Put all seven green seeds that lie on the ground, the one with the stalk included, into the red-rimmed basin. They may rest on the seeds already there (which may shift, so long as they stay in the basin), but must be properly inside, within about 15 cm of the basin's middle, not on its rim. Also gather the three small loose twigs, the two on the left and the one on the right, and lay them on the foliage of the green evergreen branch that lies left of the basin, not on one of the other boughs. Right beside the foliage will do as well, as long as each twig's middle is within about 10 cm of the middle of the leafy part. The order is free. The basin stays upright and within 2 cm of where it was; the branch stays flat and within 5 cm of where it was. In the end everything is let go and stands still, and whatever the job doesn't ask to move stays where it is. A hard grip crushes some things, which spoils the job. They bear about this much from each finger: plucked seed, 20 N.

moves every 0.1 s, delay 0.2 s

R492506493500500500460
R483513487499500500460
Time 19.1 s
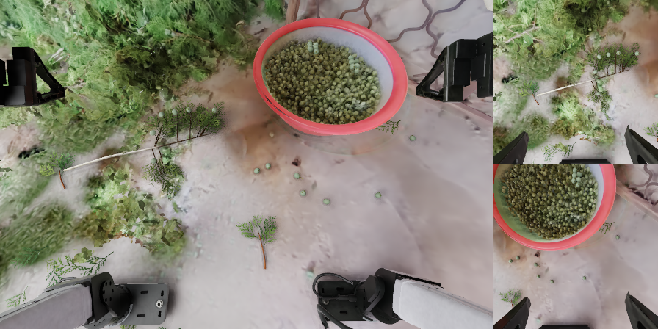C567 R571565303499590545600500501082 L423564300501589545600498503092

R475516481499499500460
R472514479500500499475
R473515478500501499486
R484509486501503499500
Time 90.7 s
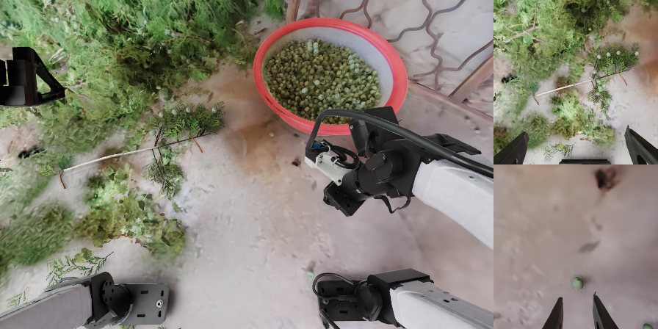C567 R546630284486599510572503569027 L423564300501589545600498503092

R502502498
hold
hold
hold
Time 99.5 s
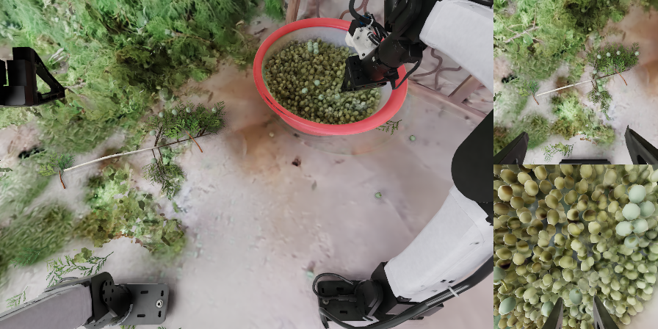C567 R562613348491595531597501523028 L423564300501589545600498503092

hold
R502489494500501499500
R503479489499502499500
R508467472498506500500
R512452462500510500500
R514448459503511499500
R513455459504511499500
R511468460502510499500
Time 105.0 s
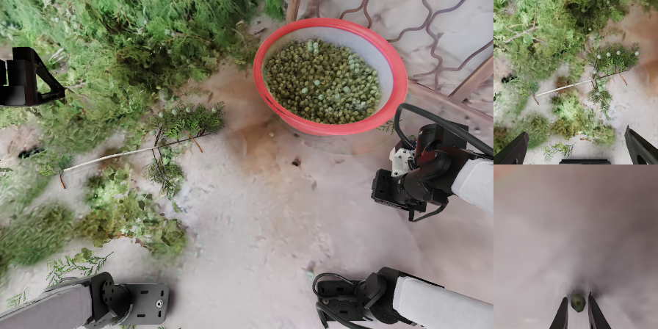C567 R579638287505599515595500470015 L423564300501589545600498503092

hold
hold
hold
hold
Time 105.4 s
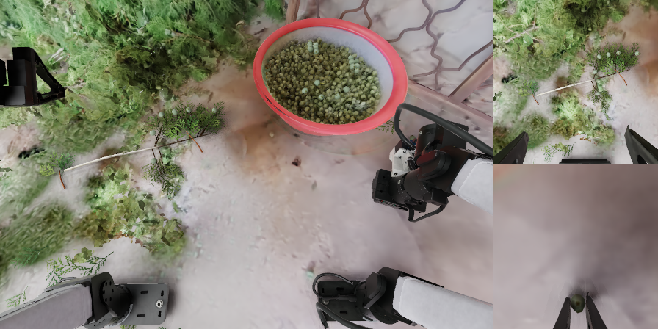C567 R578638285504599514595500470014 L423564300501589545600498503092

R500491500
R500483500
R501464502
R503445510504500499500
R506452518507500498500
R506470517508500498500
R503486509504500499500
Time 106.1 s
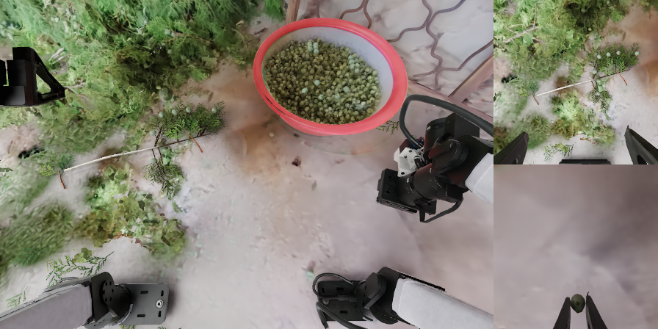C567 R578628285503599512595500470014 L423564300501589545600498503092

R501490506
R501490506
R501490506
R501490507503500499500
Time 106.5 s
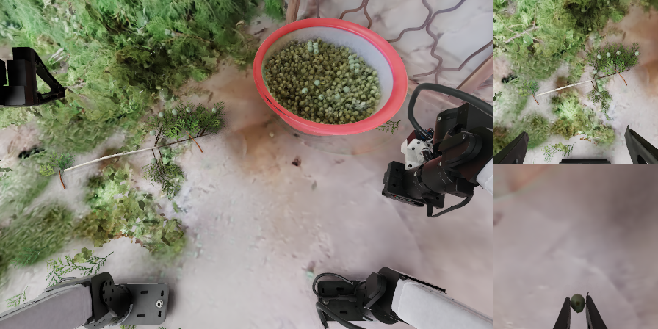C567 R578627285504599512595500469014 L423564300501589545600498503092

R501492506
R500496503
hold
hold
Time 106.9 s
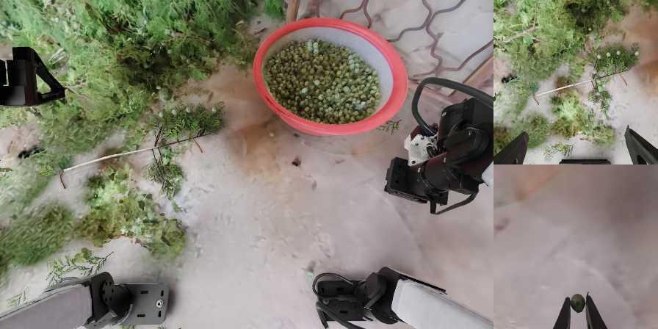C567 R579624287505599515595500469014 L423564300501589545600498503092

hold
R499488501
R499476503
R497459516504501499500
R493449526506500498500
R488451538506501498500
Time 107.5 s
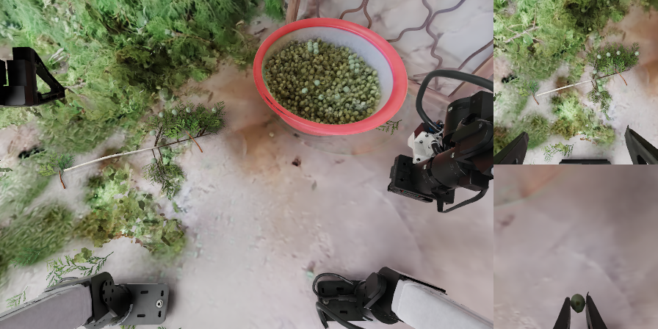C567 R579617287504599514595500469014 L423564300501589545600498503092

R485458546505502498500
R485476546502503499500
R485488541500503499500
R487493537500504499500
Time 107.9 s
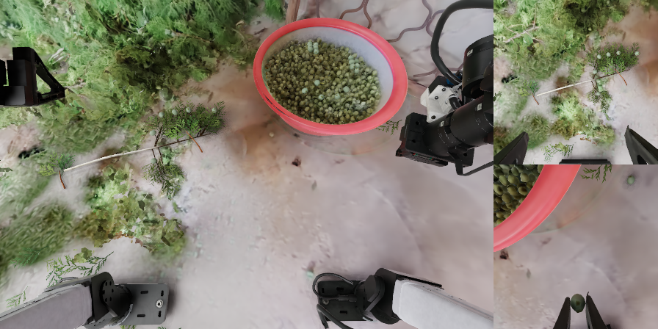C567 R574600302505597523596501472014 L423564300501589545600498503092

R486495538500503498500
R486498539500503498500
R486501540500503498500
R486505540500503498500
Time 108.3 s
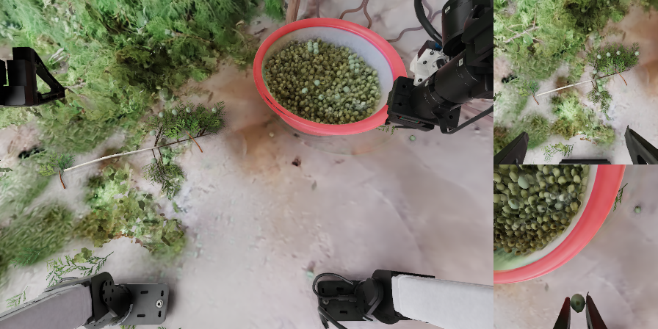C567 R569596315506597525596501472014 L423564300501589545600498503092

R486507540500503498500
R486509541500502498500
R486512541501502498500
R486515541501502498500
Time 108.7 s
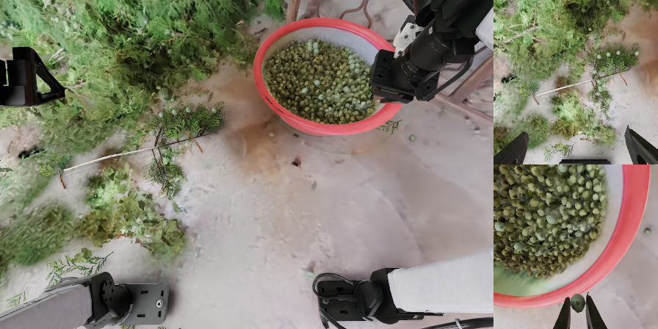C567 R564596329507596527596501471013 L423564300501589545600498503092

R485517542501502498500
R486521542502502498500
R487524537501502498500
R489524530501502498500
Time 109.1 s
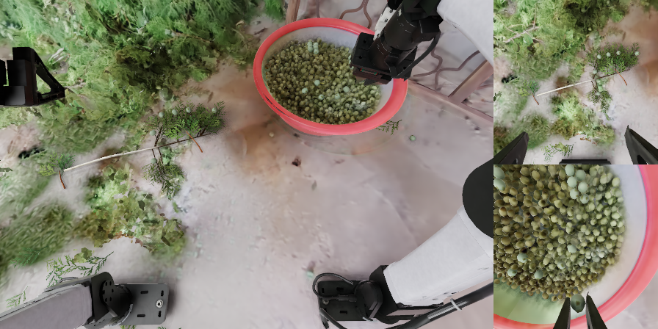C567 R559598342508595529596501471013 L423564300501589545600498503092

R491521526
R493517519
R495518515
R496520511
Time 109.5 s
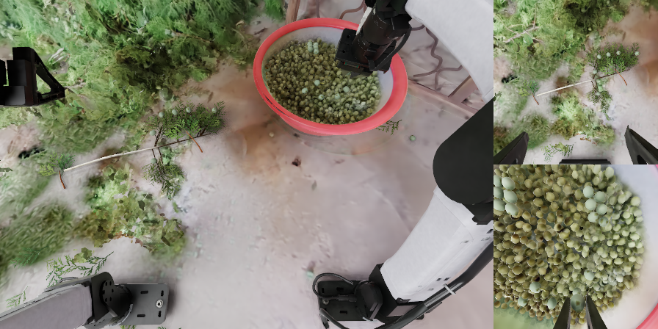C567 R556603350508595530595501470013 L423564300501589545600498503092

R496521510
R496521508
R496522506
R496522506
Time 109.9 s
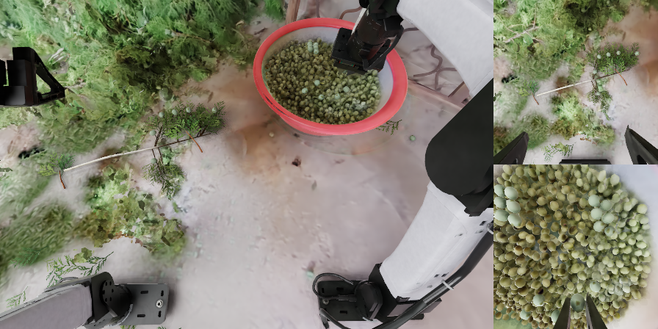C567 R556605352508595532595502470013 L423564300501589545600498503092

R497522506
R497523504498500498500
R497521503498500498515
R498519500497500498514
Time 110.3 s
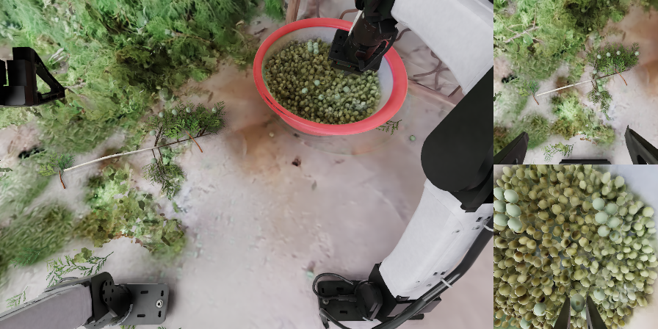C567 R555607354508594533595502469013 L423564300501589545600498503092

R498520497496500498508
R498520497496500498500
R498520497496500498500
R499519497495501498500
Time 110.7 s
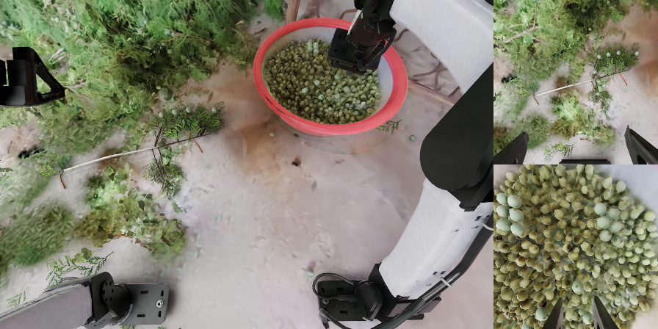C567 R555607355509594534595502470028 L423564300501589545600498503092

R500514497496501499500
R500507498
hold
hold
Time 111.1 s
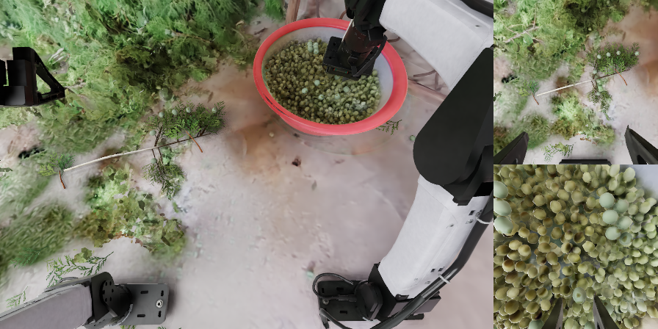C567 R555612354510595530595500469028 L423564300501589545600498503092

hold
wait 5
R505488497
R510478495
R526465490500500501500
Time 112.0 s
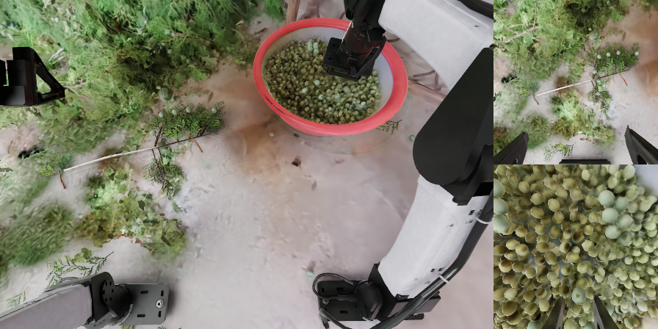C567 R555612354510595529595499469028 L423564300501589545600498503092

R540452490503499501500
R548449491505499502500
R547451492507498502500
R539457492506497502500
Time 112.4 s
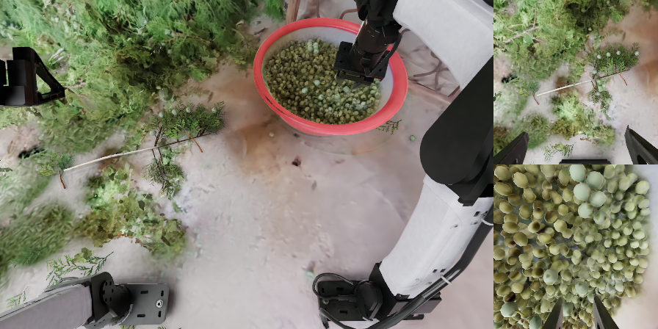C567 R565608347511597520594496467028 L423564300501589545600498503092

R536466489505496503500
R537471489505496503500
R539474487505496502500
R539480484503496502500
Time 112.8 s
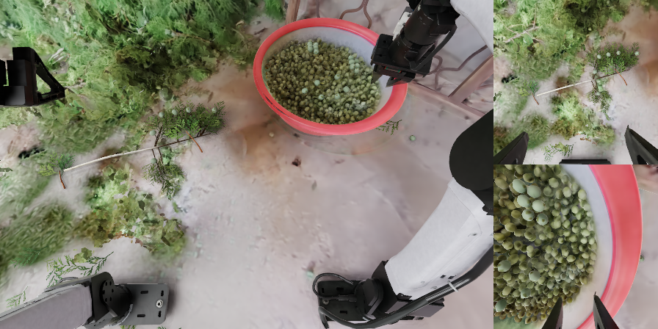C567 R580601342510598520594497466028 L423564300501589545600498503092

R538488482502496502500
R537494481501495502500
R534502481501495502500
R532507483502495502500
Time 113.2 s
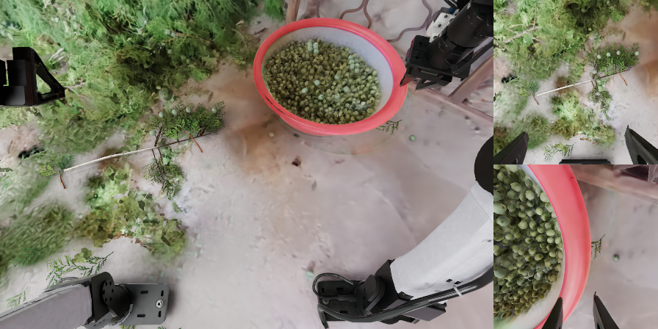C567 R592601337509598518594498466028 L423564300501589545600498503092

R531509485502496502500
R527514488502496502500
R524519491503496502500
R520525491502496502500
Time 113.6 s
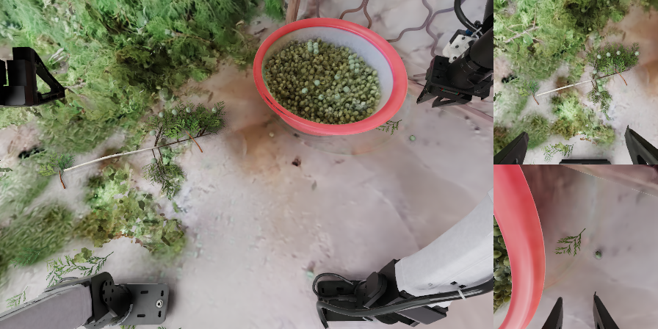C567 R602608331508599515594498466028 L423564300501589545600498503092

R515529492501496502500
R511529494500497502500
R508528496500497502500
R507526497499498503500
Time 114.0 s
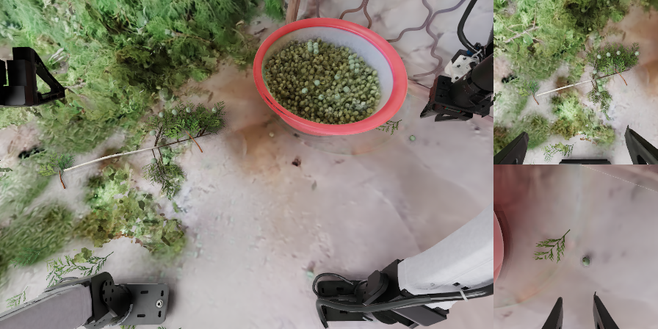C567 R607617328507599516595498468028 L423564300501589545600498503092

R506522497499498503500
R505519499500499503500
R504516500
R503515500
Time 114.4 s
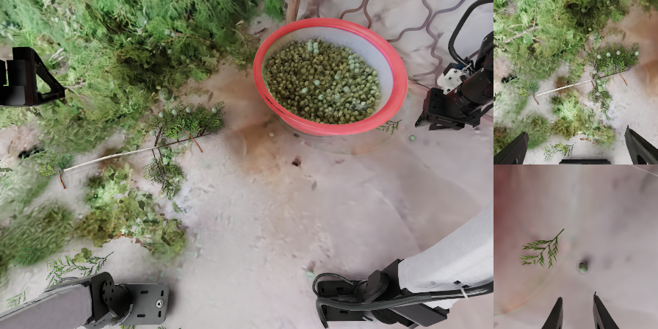C567 R609624327507599514595498469028 L423564300501589545600498503092

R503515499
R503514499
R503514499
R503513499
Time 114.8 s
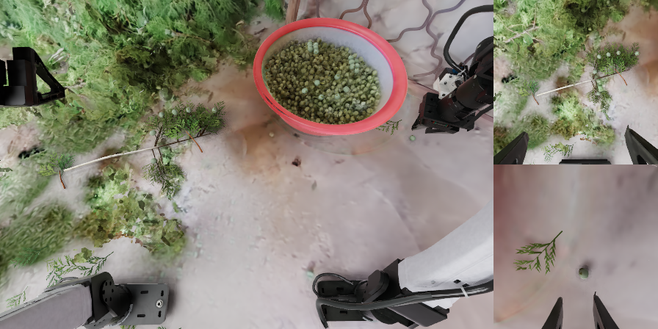C567 R609627327507599514595498469028 L423564300501589545600498503092

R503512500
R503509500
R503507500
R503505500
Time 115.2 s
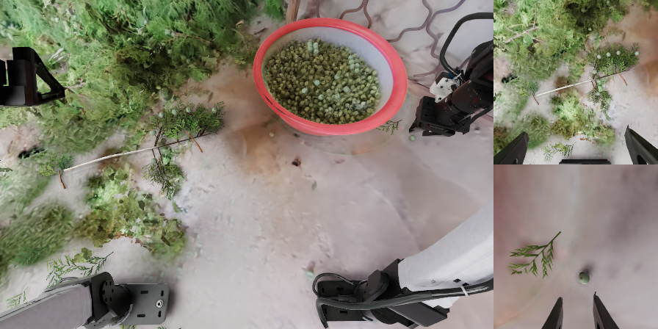C567 R609630327507599514595498469028 L423564300501589545600498503092

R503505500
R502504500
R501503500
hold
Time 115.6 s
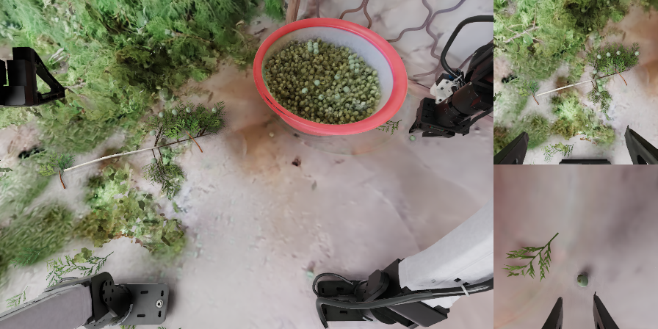C567 R610631327505599515595500469028 L423564300501589545600498503092

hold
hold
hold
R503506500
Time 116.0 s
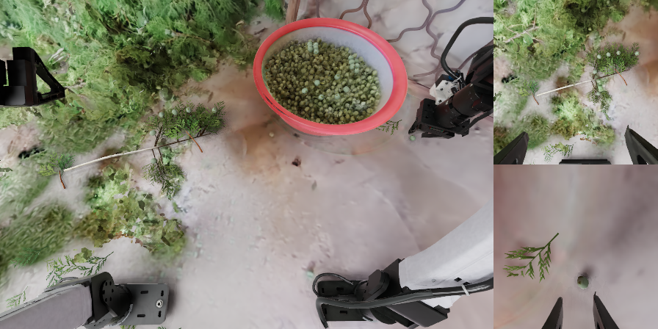C567 R609631327504599515595501470028 L423564300501589545600498503092

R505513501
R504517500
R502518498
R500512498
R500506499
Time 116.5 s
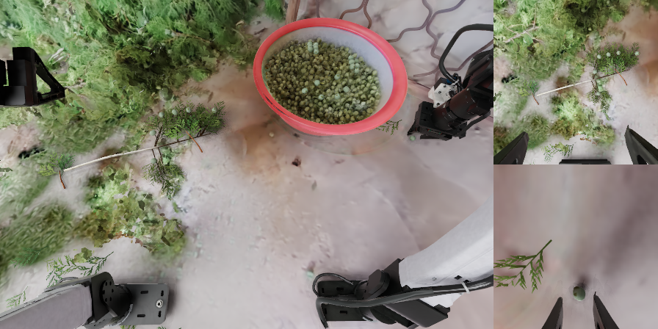C567 R611637328504599515595500469028 L423564300501589545600498503092

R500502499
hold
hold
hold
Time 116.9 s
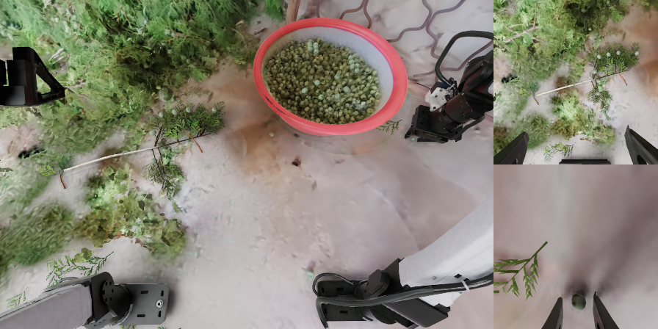C567 R611638327504599515595500470028 L423564300501589545600498503092

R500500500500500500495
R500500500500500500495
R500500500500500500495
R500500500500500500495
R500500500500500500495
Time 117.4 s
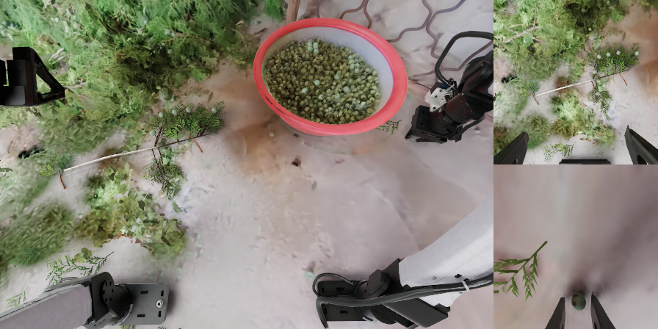C567 R611638327504599515595500470022 L423564300501589545600498503092

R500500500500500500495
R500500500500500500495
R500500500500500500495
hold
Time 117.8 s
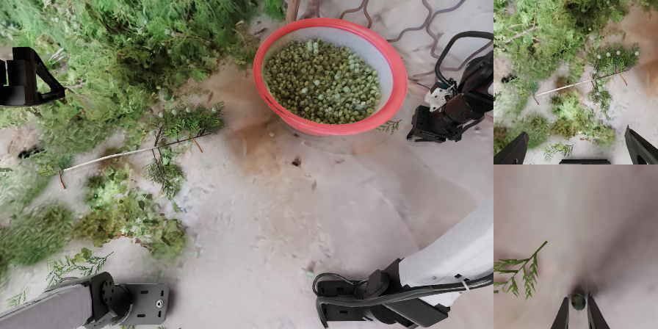C567 R611638327504599515595500470015 L423564300501589545600498503092

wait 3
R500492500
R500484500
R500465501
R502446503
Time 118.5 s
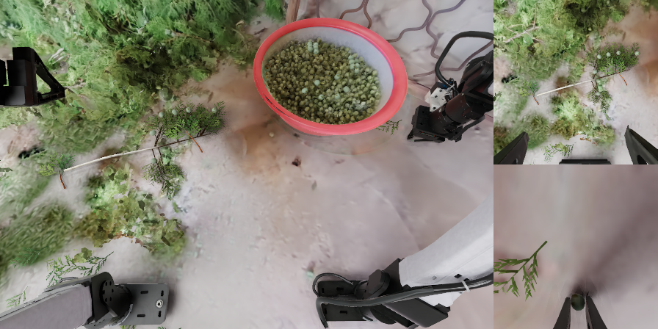C567 R611638327504599515595501470013 L423564300501589545600498503092

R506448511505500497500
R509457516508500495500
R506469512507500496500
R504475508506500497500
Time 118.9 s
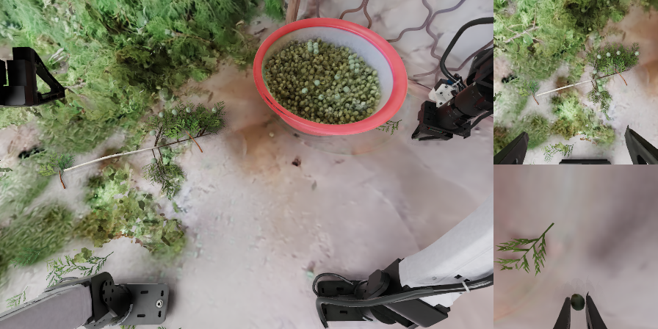C567 R610631326502599511595502470013 L423564300501589545600498503092

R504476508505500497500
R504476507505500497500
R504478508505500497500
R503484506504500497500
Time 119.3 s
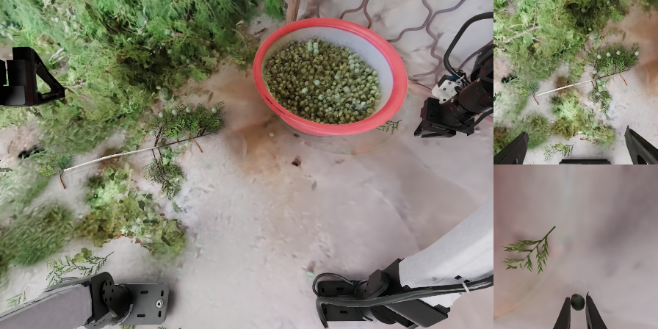C567 R610629326502599511595502470013 L423564300501589545600498503092

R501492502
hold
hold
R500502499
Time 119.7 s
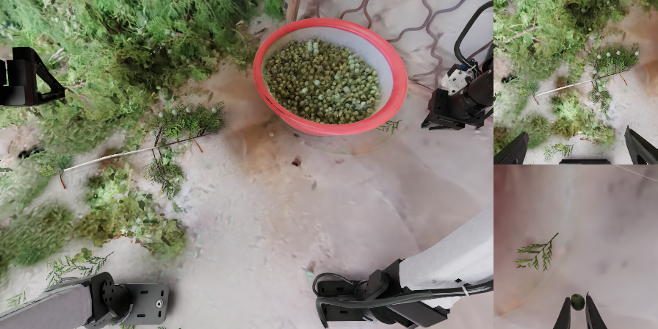C567 R611624328504599515595501470013 L423564300501589545600498503092

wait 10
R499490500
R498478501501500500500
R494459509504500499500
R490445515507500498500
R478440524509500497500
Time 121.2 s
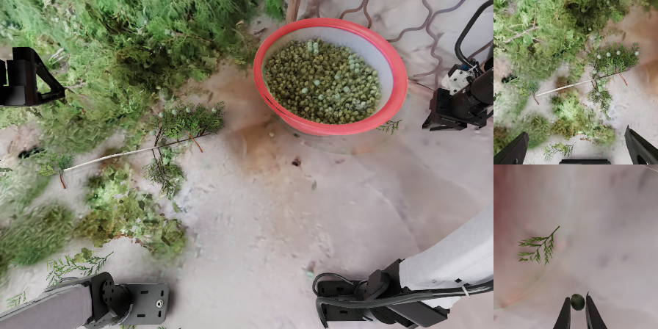C567 R610620326502599512595501470013 L423564300501589545600498503092

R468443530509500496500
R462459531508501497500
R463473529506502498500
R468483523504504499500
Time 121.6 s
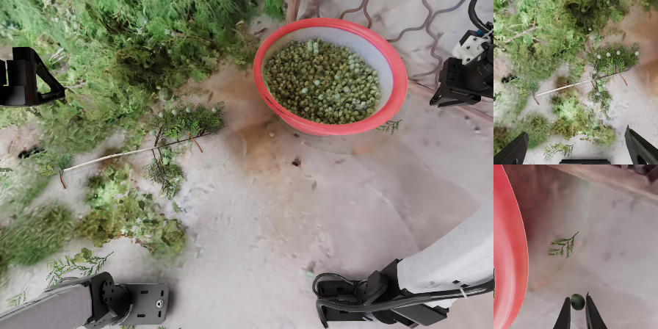C567 R601603334505598520596501473013 L423564300501589545600498503092

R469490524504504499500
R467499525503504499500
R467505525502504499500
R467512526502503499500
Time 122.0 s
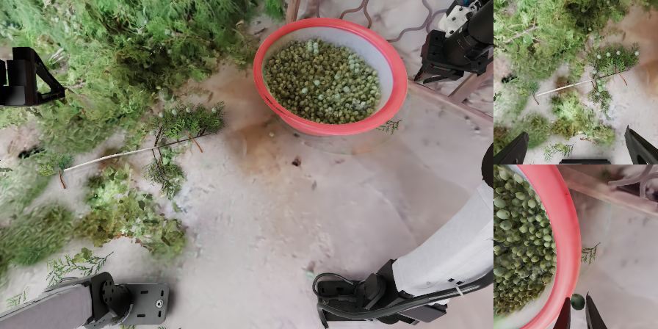C567 R590596341506597525596501472013 L423564300501589545600498503092

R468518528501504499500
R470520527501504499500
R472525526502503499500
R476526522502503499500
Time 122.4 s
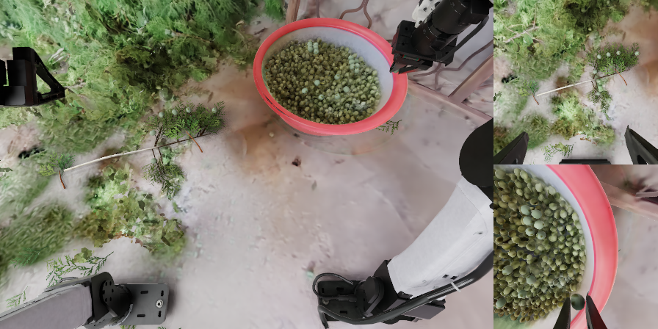C567 R577599350507596528596501472013 L423564300501589545600498503092

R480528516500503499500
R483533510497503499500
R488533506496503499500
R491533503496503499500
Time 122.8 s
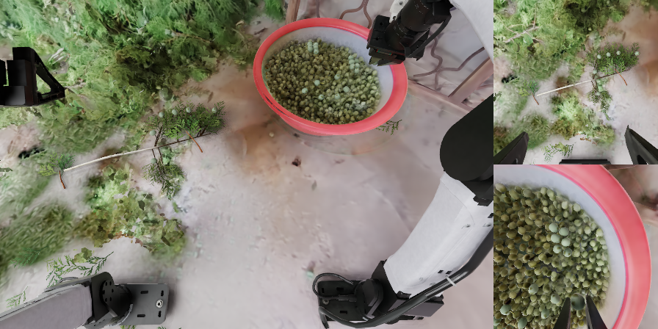C567 R571601356508594534596502472013 L423564300501589545600498503092

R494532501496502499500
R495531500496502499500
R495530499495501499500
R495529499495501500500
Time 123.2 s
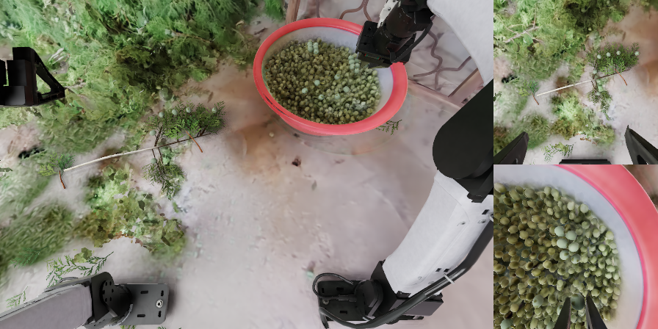C567 R570605357509594534595502470013 L423564300501589545600498503092

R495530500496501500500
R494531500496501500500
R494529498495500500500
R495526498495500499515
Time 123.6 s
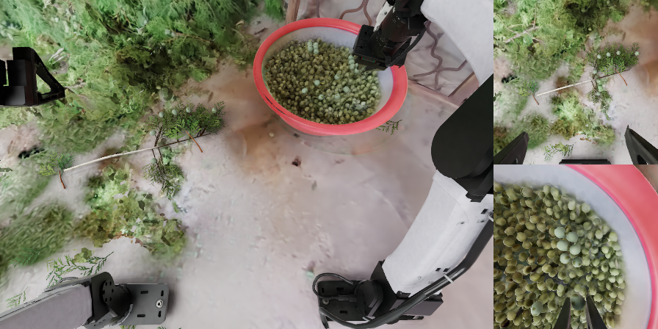C567 R569607358509593535595502470013 L423564300501589545600498503092

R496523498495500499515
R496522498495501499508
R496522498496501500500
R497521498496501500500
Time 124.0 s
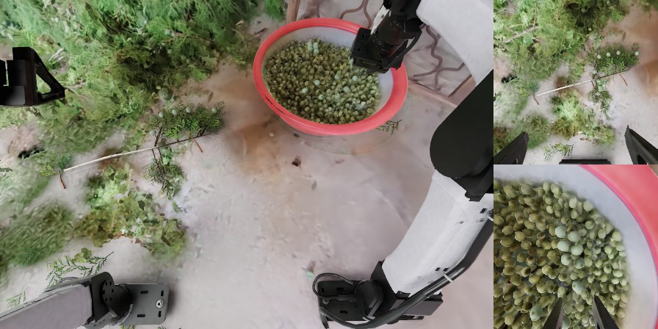C567 R569608358509594534595501470028 L423564300501589545600498503092

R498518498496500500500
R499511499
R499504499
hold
